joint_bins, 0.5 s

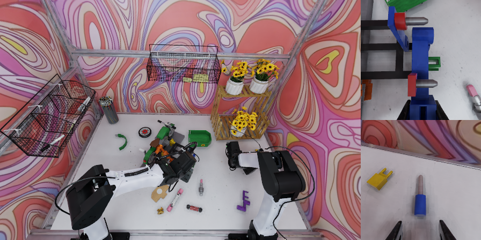R joints 6 109 51 -13 59 69, 350 -414 30, 25 -83 -50, -96 -29 0, 40. L joints -56 100 64 -20 -16 -20, 287 -25 85, 54 -29 -79, -49 -87 -1, 24. Camera -90 15 818, 70 -1 -72, 0 -100 2

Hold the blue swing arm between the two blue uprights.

128 128 128 129 129 128 109 132 129 129 127 129 127 0
